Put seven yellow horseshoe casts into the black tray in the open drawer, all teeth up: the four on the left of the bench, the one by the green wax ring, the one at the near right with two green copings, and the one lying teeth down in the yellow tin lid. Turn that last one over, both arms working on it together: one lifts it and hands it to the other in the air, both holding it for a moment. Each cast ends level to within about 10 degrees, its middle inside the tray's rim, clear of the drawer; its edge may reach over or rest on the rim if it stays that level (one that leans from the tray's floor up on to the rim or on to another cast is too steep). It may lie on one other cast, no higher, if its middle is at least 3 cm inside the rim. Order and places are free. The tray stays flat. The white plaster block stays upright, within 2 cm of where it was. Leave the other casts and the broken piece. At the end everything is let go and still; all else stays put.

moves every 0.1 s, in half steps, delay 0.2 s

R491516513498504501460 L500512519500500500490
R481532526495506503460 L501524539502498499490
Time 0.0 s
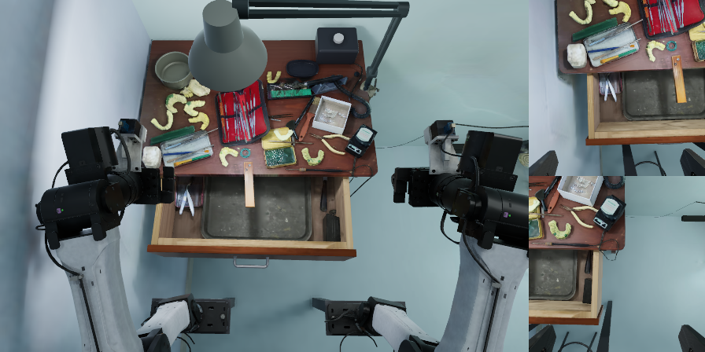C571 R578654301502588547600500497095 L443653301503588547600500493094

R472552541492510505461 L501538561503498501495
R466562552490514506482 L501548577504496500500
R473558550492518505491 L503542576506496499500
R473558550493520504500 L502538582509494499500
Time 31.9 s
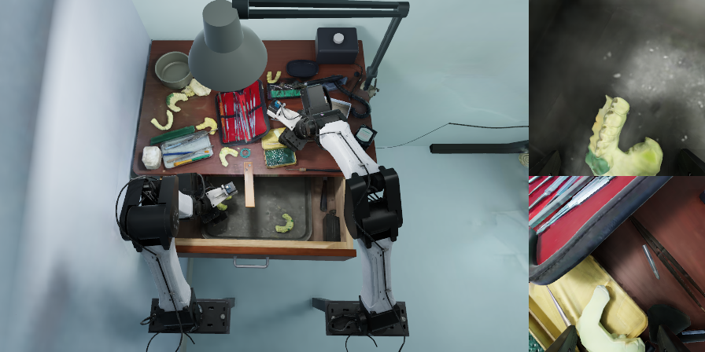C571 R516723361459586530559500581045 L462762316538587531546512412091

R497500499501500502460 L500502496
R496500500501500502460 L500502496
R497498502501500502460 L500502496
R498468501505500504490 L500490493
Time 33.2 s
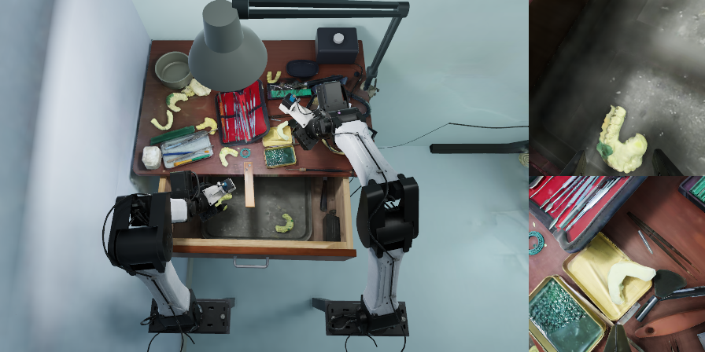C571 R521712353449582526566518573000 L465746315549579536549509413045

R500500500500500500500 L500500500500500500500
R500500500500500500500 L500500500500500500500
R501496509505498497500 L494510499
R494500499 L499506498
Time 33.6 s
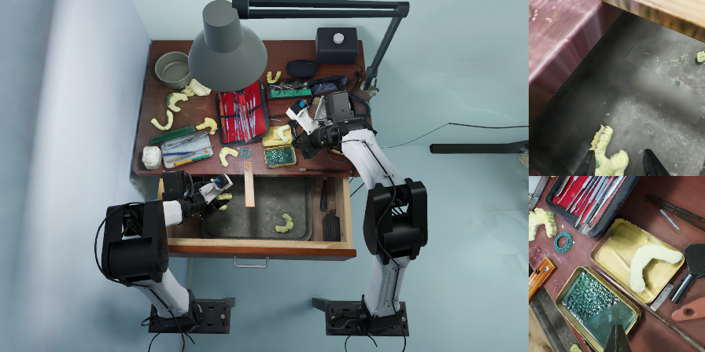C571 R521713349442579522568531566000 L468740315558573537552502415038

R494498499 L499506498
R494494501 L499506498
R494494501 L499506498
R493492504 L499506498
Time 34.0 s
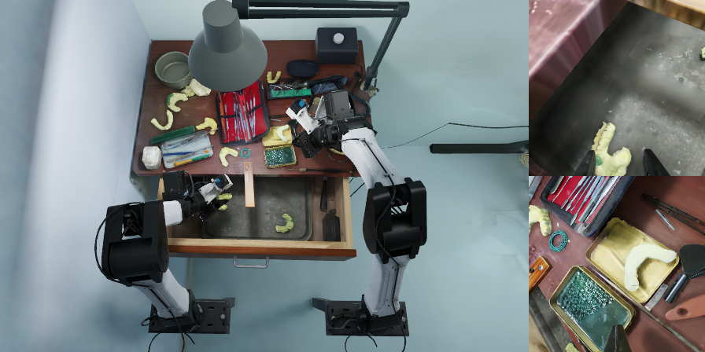C571 R521714348443579521568532566000 L468740315558573537552502415038

R493492504 L499506498
R490488514508496497540 L497484499
R486482523512492493540 L496460500
R478480537519488488540 L485434510497492502500
R475480551523486483527 L476412522499484506500
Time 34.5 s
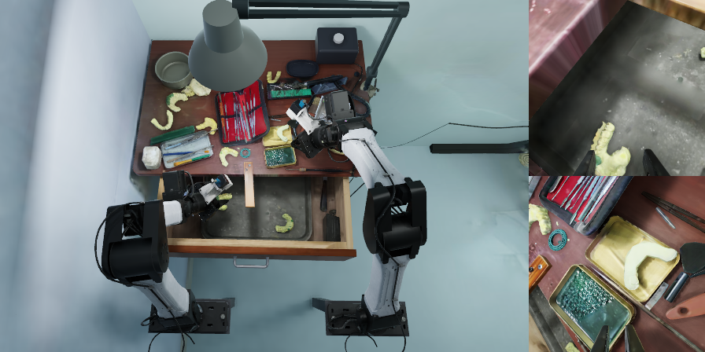C571 R521714349444580521568530566039 L468740314558573536552500415038

R471488544523486483520 L472418523497482507500
R468494539522484482507 L460434523489472509500
R471494537522484482500 L449446525482466509500
R474490542522486482500 L445452530482462509500
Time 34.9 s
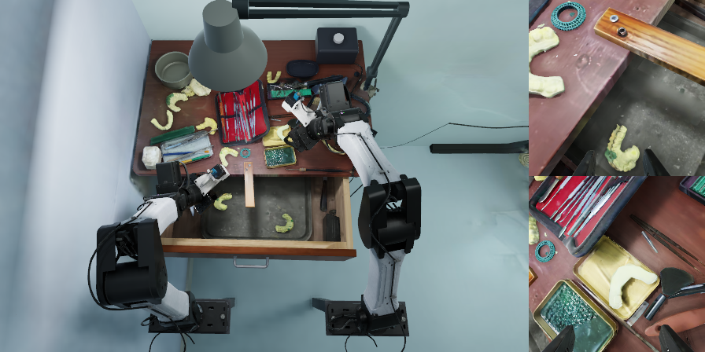C571 R519712355449582526567519572066 L465726320554573541556505418038

R475490539521486484500 L441452542485460510500
R476490537521488484500 L441456549486458511500
R475492532518488487500 L444462550486460511500
R476492529516490488500 L442472558485458510500
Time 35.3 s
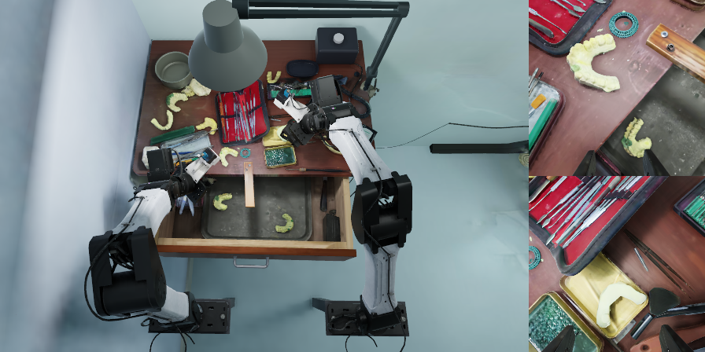C571 R517711361454584530564507577066 L459718327544578545569503427038

R477492527515490490500 L439490562482456509500
R478492521514492491500 L440504559480458510500
R480492517511492495500 L437510558480456510500
R481490514508494497500 L435506562483456511500
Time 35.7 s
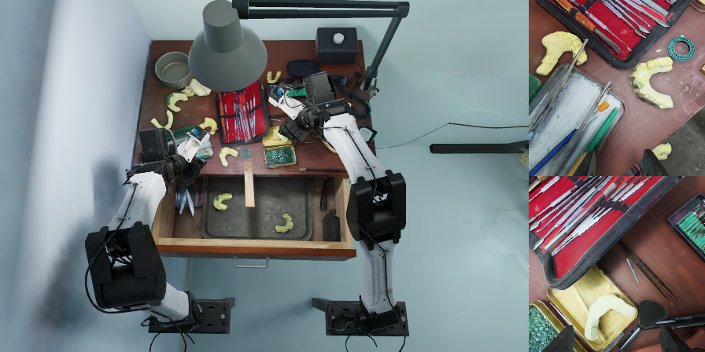C571 R516712363458585533561500579066 L452713338532581549580505440038

R483490511507496500500 L438504563485458510500
R482490509507496500500 L437506565486456511500
R482492509507496500500 L436508564486456511500
R482492509506496501500 L437510558486456511500
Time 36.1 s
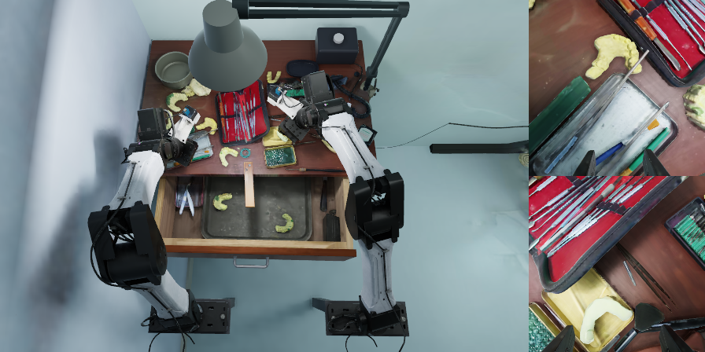C571 R516712364459585534561498579066 L445712350520585549589506454038

R481492507506496501500 L437510558486456511500
R481490507506496501500 L437510558486456511500
R481490507506496501500 L442512551488460510500
R481490507506496501500 L447514540488462510500
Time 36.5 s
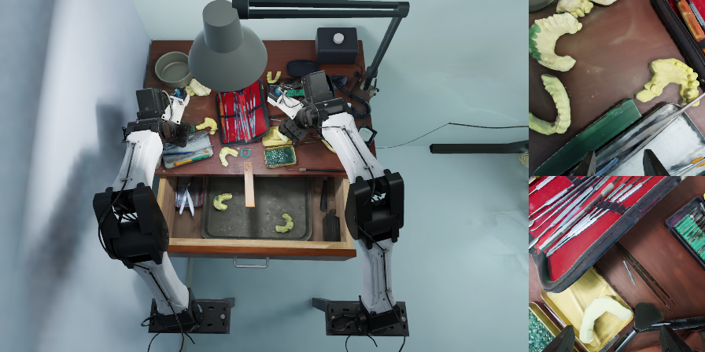C571 R516712364459585534561498579066 L438711362507587548595509471038

R482490509507496503500 L454516529488466507500
R482490509508496502500 L458514527489468509500
R482490509507496503500 L465514515490474506500
R485490510507496503500 L469516510493478507500
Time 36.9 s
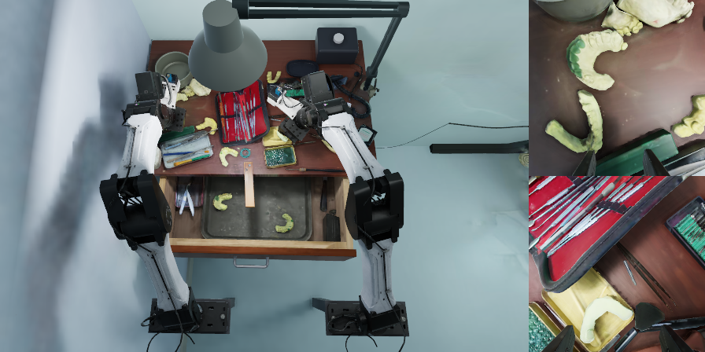C571 R515712364459585533560498580066 L433712371497589546598511484038

R485492510506496501500 L471516506492480505500
R485492510506496501500 L473514510494482506500
R485492510506498501500 L472512513494484506500
R485492507506498501500 L475514506496486505500
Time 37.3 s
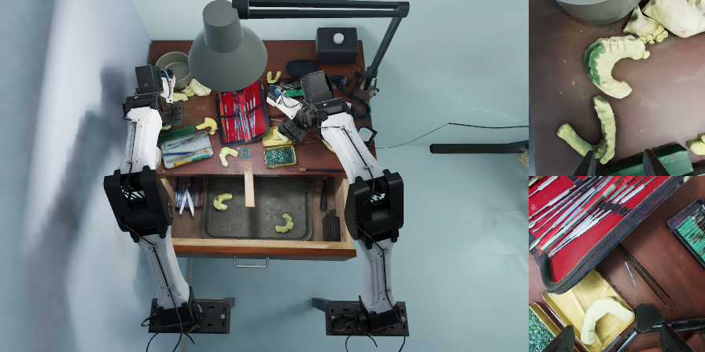C571 R515711364459585534560497580066 L430712373493589544599513491038

R487492506 L476514508496486505500
R487494506 L476514508496486505500
R487494506 L476512510497486507500
R487492506 L480512506496488505500
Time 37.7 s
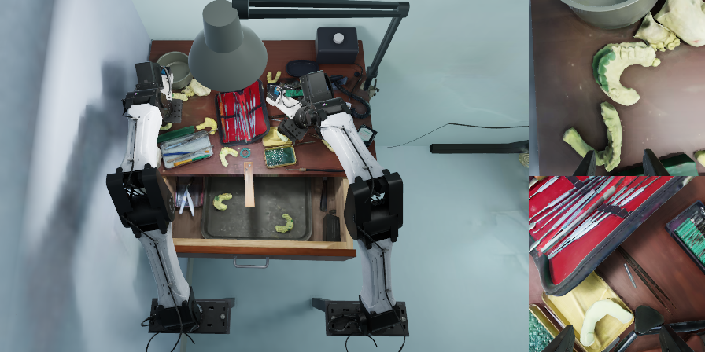C571 R515711364459585534560497580066 L429712375490590543599513494038

R487494506 L483512499496490505500
R487494506 L485512498496490505500
R487494506 L485512498496492505500
R487492506 L485512498498492504500
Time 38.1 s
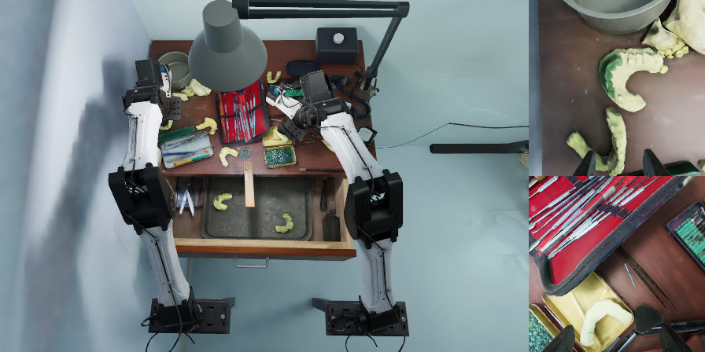C571 R515711364459585534560497580066 L428712376489590543599514497038

R487492506 L484512501498492504500
R490494506 L486512500498492504500
R493494507 L486512500498494504500
R493494507 L486512500498494504500
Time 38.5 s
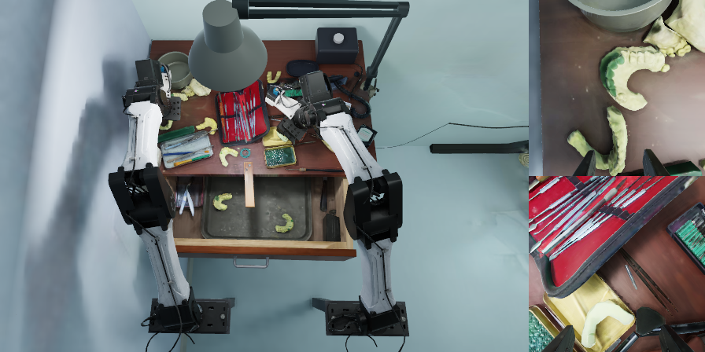C571 R514711364459585534560497580066 L428712376488590542599514497038

R493494507 L486512500498494504500
R493494507 L486512500498494504500
R494494506 L486512500498494504500
R494494506 L486512500498494504500
R494494506 L488510500499494503500
R493496504 L491506501
R495496503 L494500501
R495496503 L494500501
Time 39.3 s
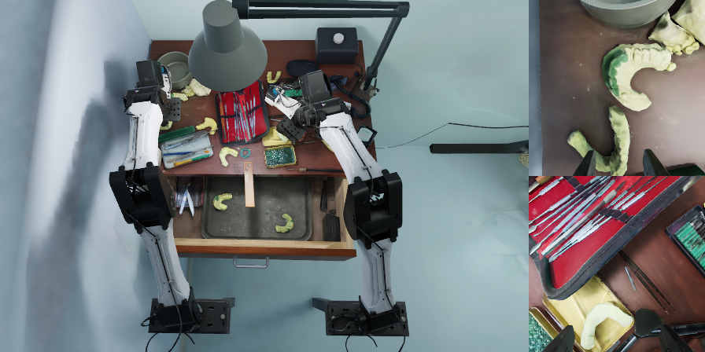C571 R514711365459584534560496580066 L427714376487590541599515499038

R495496503 L496500500
R495496503 L496500500
R495496503 L496500500
R495496503 L496500500
R495496503 L496500500
R495496503
R495496503
R497496502
R497498502
hold
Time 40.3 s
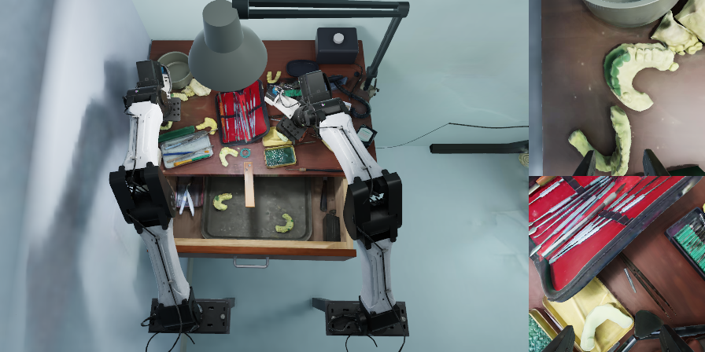C571 R514711365459584535559496580066 L427714376486590541599515499038

hold
hold
hold
hold
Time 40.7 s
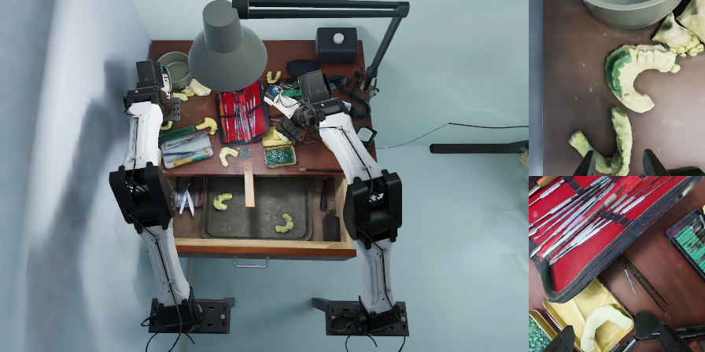C571 R513711365459584535559496580066 L427714376486590541599515500038

L500496500
L501496502
R496512498497498499500 L500520496496500500500
R492524495496498500500 L497544492490500499500
R492526495 L497546492490498499500
R493534493493500500500 L498558489487498499500
R495536492492500498500 L499558487487498499500
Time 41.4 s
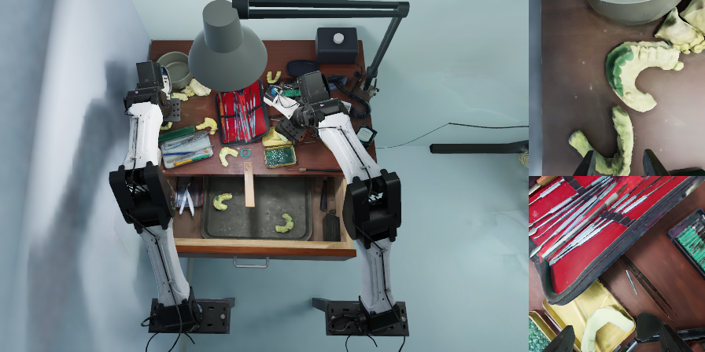C571 R513713365458584534559496581066 L426717375486591540599515500038

R497536492492500498500 L500546488487498499500
R499538491490500499500 L500544488490500499500
R502532492492500498500 L501540490490500499500
R503526493493500500500 L501534490492500498500
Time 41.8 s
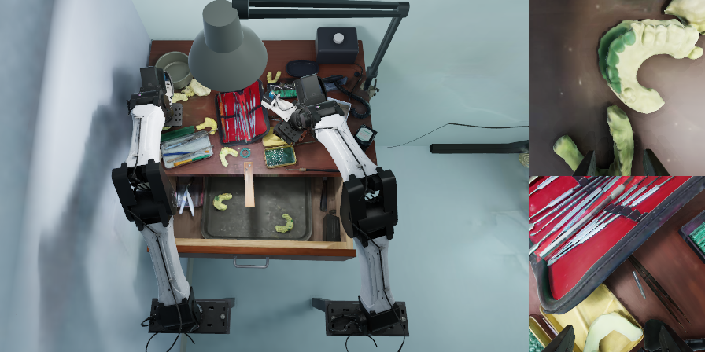C571 R512717364459585532558498581066 L426723374486593535599515500038

R503518493 L502534492492500498500
R503518493 L501540490490500499500
R503520493494500499500 L503544489490500499500
R503524493493500500500 L501550487487500499500
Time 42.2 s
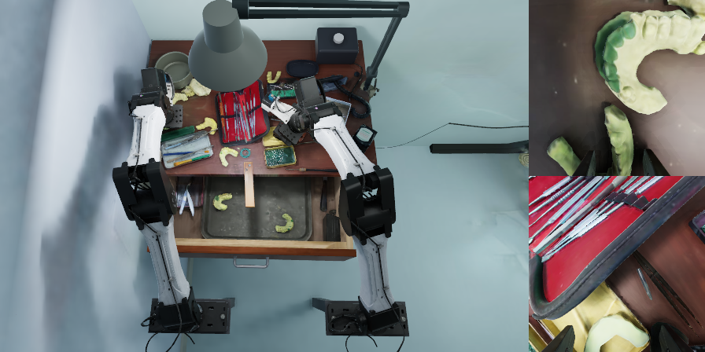C571 R512719364459586531558499581066 L426723374486593535599515500038

R504528491493500500500 L501552487487500499500
R504524491493500500500 L502556485487500499500
R503516493 L503556482485500498500
R503512493 L503556482485500498500
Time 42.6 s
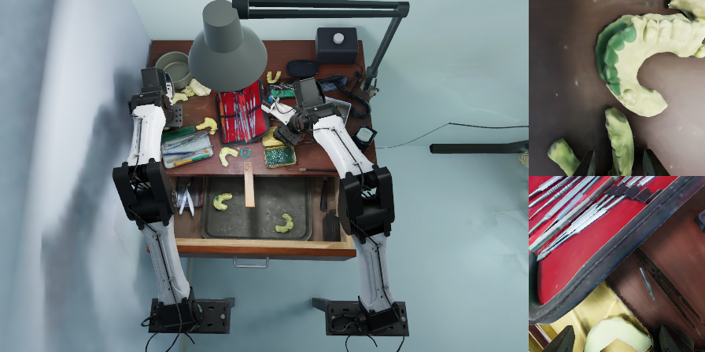C571 R512721364459587530558500581066 L426723375486592536599515500038

R503512493 L502556480485500498462
R503512493 L503556479485500498462
R503510493 L502554477485500498483
R503510493 L503554479485500498484
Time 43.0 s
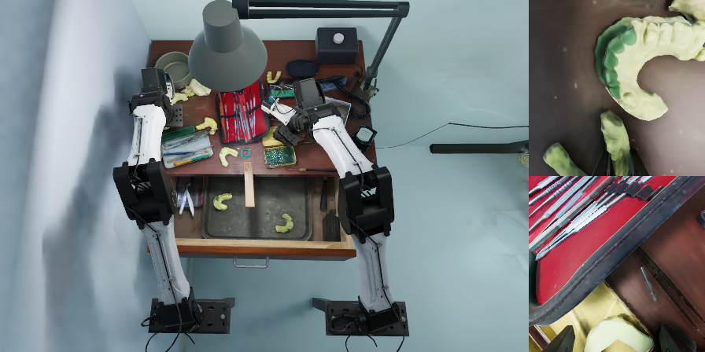C571 R512722364460587529558500581066 L426724375486592536599515500016

R503510493 L503554479485500498485
R503510493 L503552479485500498490
R503510493 L503552479485500498490
R503510493 L503552479485500498490
R501510494 L503552479485500498490
R501508494 L502554477485500498490
R501506494 L502552477485500498490
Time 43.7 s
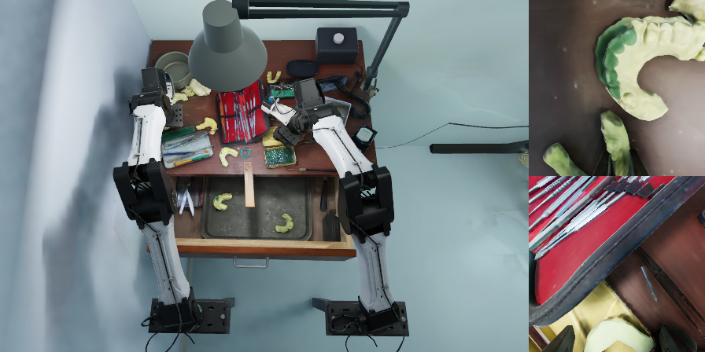C571 R512722364460587529558500581066 L426724375486592536599515500016

R501506494 L502552477485500498490
R501504494 L502552477485500498490
R501504494 L502552477485500498490
R501504494 L502552477485500498490
R501504494 L502552477485500498490
R501504494 L502552477485500498490
R502504496 L502552477485502498490
R502504496 L502552477485500498490
R501504497 L502552477485500498490
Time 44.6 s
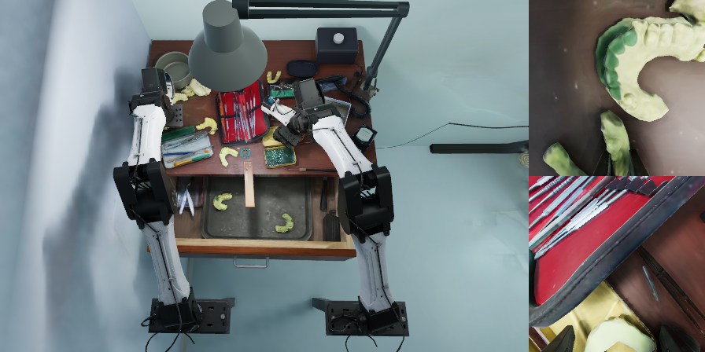C571 R512722363459587528558501581066 L426724375486592536599515500016

L502552477485500498490
L502552477485502498490
L502552477485502498490
L502552477485500498490
L502552477485502498490
L502552477485500498490
L502552477485500498490
L502552477485500498490
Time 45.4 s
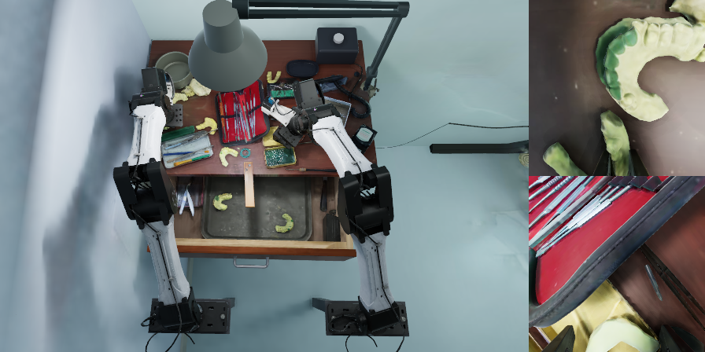C571 R512723363459587527558501582066 L426724375486592536599515500016

R503500501 L502522485490502499490
R503498501 L500494493496502500490
R503500501 L500486496
R503500501500502500500 L499458503501502502490
R506498501 L499430513508502502490
R506500501 L498424515511502503490
R504500502 L508410502508514502490
R504500502 L518404484504524502490
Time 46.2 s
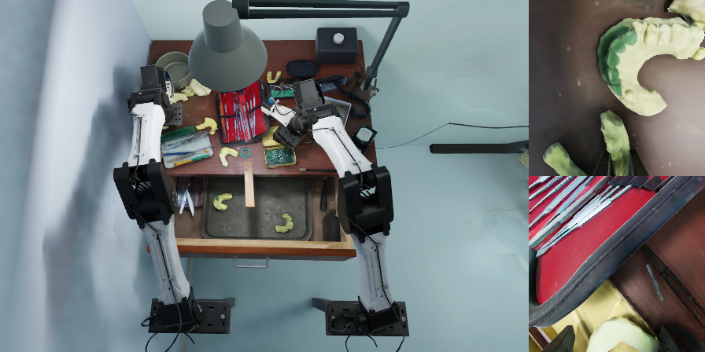C571 R512723363459587527558501582066 L426720376486592536599515500016

R504500502 L533412458499538503490
R504498502 L543410447502548503490
R504500502 L551418435507556503490
R504500502 L555426442514558503490
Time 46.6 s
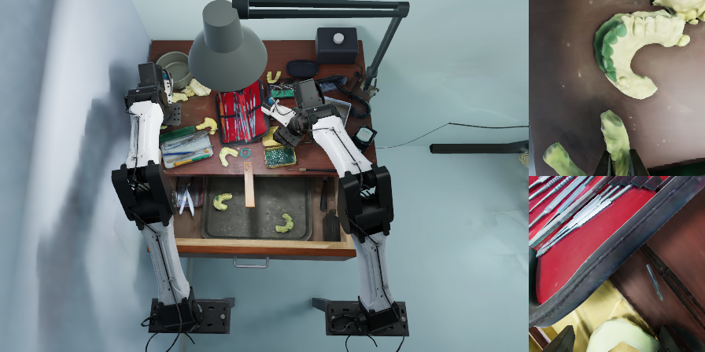C571 R512723363459587527558501582066 L428717368489595530598515489016

R504500502 L543436471517546504490
R504498502 L546442476520546502490
R504500502 L552448474520550502490
R504500502 L549452469517544501490
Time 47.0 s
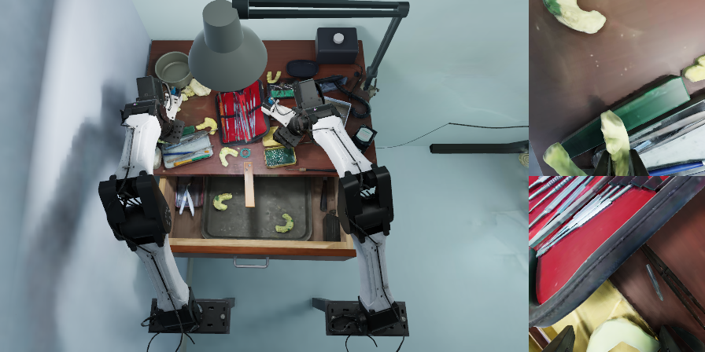C571 R512723363459587527558501582066 L432714358494595531594516470016

R504500502 L551446468520548502490
R503500501 L553446467523552500490
R503500501 L547452470519544500490
R503500501 L551454465519548500490
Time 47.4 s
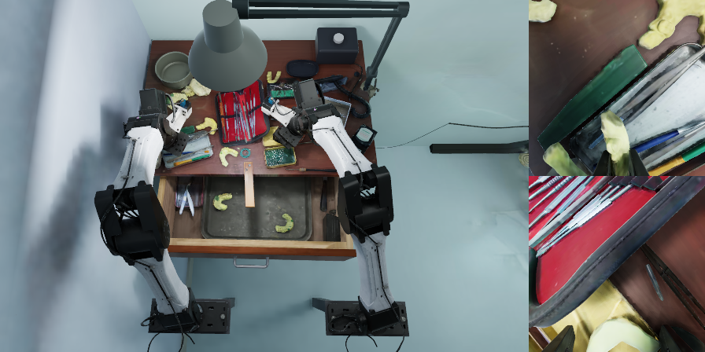C571 R512723363459587527558501582066 L436715347499595531587516453016

R503500501 L555460463521550499490
R503500501 L549464462518546498490
R504500502 L553464460518548498490
R503498501 L554466462521550499490
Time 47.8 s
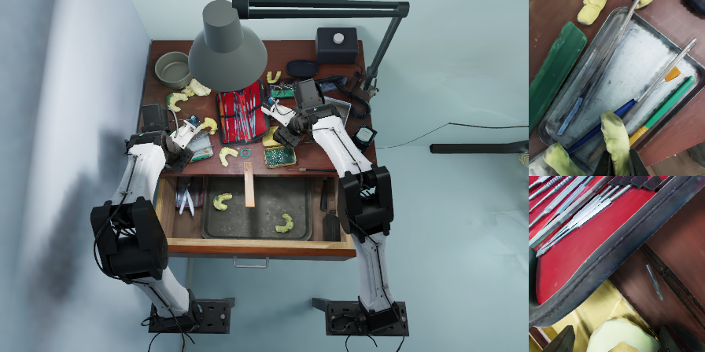C571 R512723363459587527558502581066 L441716337505595530577516438016

R503500501 L550470464519546497490
L553474457519548497490
L554478459519550497490
L550478464517546497490
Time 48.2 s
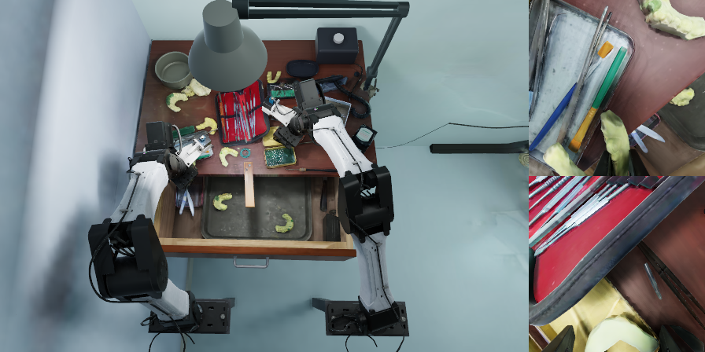C571 R512723363459587528558502581066 L446717328510594531565518426016

L553484464517548497490
L554492462518552496490
L551492465517546494490
L554500466516548495490
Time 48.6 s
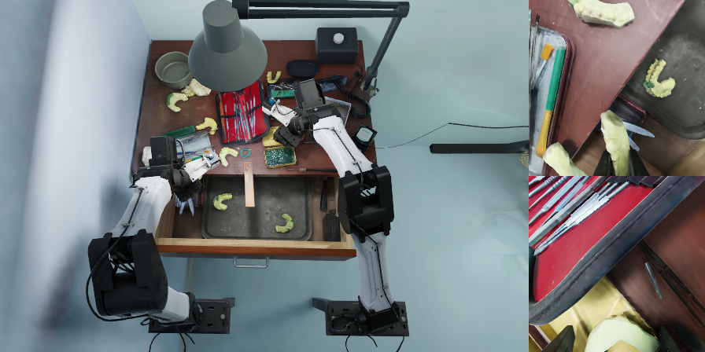C571 R512723363459587527558502581066 L450721319516594530550519415016

R499496503 L557504471517552494490
R499496503 L550500478517544494490
R499496503 L552510477516548492490
R499496503 L555516482516550492490
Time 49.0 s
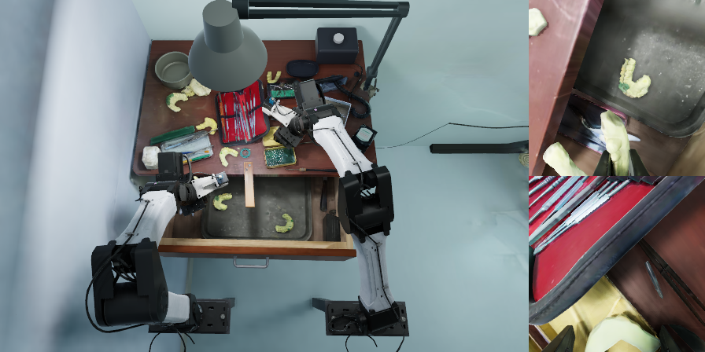C571 R512723363459587527558502581066 L455727310522594525533518407016

R499496503 L552512489516544492490
R499496503 L555524487514546491490
R499496503 L555538487511548491490
R501496502 L553538486509544492490
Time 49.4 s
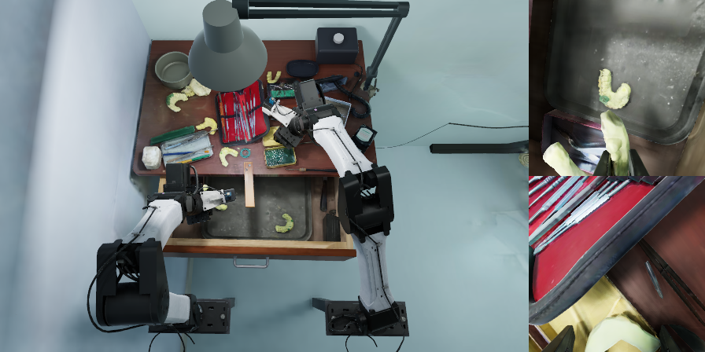C571 R512723363459587527558502581066 L460731307526593524516521404016

R499496503 L555544487508546490490
R499496503 L557544493511548491490
R499496503 L553538498511542491490
R499496503 L557544500508542490490
